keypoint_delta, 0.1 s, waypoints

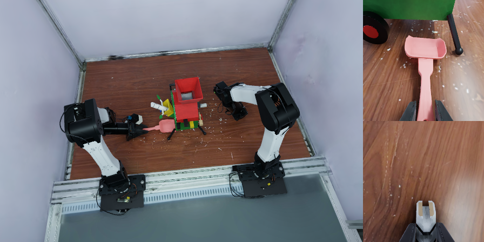R 285 917 513, 52 84 14, 35 -6 -93, 20. L -197 913 429, 89 43 16, 18 -1 -98, 19. Camera 936, -2 89 46, 100 2 0

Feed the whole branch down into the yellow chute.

R501504499502500493499500502 L535509507498503506498503497
